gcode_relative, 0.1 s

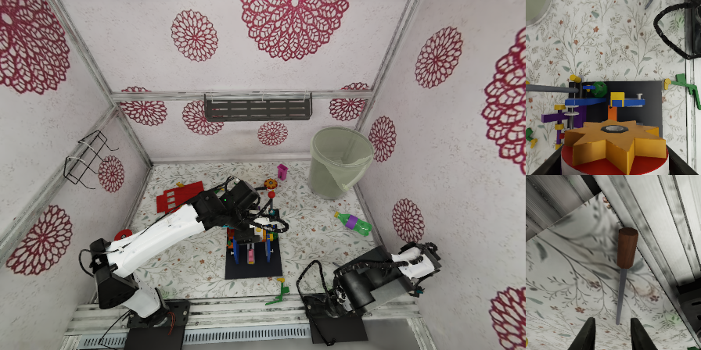R 83 -460 73, 16 14 -98, -83 56 -5, 31. L 200 -45 243, 14 -49 -86, -99 -1 -16, 72. Camera -116 -46 884, 65 -3 -76, -4 -100 0

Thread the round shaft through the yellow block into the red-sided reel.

T1 G91 G1 X0.0 Y0.6 Z-0.1 A0.1 B0.2 C0.1 S29.9
T2 G91 G1 X0.0 Y0.0 Z0.0 A0.0 B0.0 C0.0 S30.5
